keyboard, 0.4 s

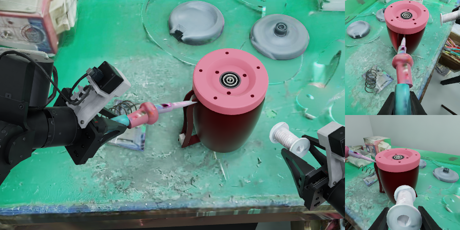R 201 683 368, -53 17 83, 84 1 54, 41. L -99 634 388, 65 63 43, 55 0 -84, 21. Camera 855, -1 84 54, 100 1 0

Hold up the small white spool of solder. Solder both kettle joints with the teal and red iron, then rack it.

R> x41 L> d2 f2 w2 x21
